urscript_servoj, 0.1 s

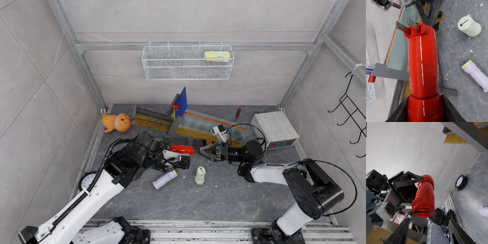R joints 28 95 36 76 -60 82, 262 -2 258, 3 99 14, 37 12 -92, 54. L joints -40 62 68 -50 -7 69, 251 123 285, 62 -38 -68, -70 13 -70, 43. Camera -114 72 896, 63 0 -77, -1 -100 0
servoj([0.4859, 1.6504, 0.6198, 1.3232, -1.0450, 1.4360]) # right
rq_move(107) # right
servoj([-0.7041, 1.0799, 1.1921, -0.8745, -0.1274, 1.2063]) # left
rq_move(137) # left

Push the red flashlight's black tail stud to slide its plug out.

servoj([0.4765, 1.6250, 0.5970, 1.3198, -1.0660, 1.4357]) # right
rq_move(103) # right
rq_move(255) # left
